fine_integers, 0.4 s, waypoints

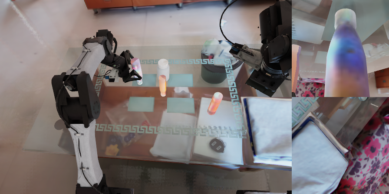R 336 -287 283, 43 -41 -81, 61 -52 59, 80. L 511 145 101, 21 -63 -74, 95 30 2, 91. Camera -2 -1 700, 52 13 -84, 8 -99 -11
33634,-28664,28274,23110,10512,3116,8004,51130,14499,10070,14801,19991,-5462,9091

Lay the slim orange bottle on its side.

30682,-22463,21253,24251,7121,7116,8132,47549,20596,15382,15761,19257,-4395,9127
